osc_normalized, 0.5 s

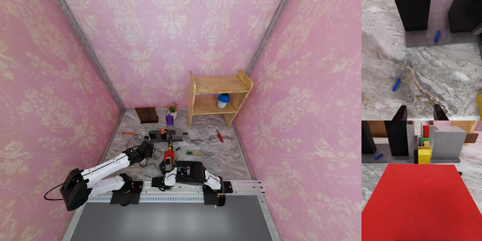R 174 28 21, 95 -2 -30, -1 -100 3, 92. L 234 188 92, 57 -1 -82, -1 -100 0, 32. Camera -111 -54 898, 62 0 -79, 0 -100 0

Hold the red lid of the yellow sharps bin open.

[-0.024, 0.028, 0.363, -0.013, 0.017, 0.045, -1.00, 0.000, 0.000, 0.000, 0.000, 0.000, 0.000, 0.31]
